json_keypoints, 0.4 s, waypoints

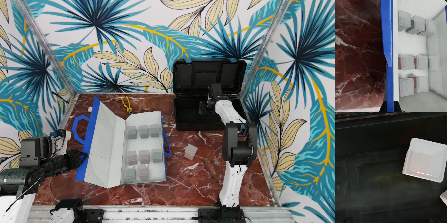R 515 -308 107, 51 -5 -86, -12 -99 -1, 76. L 177 248 245, 59 -34 -73, 7 -88 47, 5. Camera -111 -66 884, 62 -1 -78, 0 -100 1
{"right": {"points": [454.4, -301.3, 209.9, 520.9, -260.2, 107.0, 509.8, -355.6, 106.5]}, "left": {"points": [105.1, 288.7, 332.4, 177.3, 237.0, 250.8, 175.7, 258.8, 239.3]}}

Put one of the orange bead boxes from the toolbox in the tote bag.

{"right": {"points": [467.6, -308.3, 215.7, 542.7, -275.7, 115.7, 524.0, -369.8, 117.0]}, "left": {"points": [105.3, 288.8, 332.4, 177.4, 239.1, 249.7, 176.0, 256.7, 240.4]}}
